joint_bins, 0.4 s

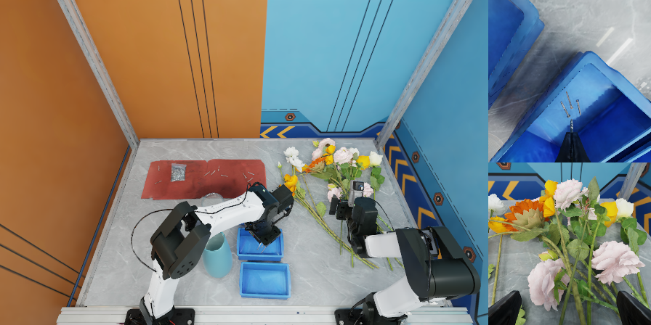R joints 3 90 20 45 11 2, 380 -314 84, 90 -14 -41, -13 -99 6, 94. L joints -52 115 87 -60 3 -1, 234 -1 65, -1 -6 -100, -77 -64 5, 2. Camera -121 55 900, 63 1 -77, 0 -100 -1

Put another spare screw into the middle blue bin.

128 128 128 128 128 128 255 128 129 128 128 127 129 0
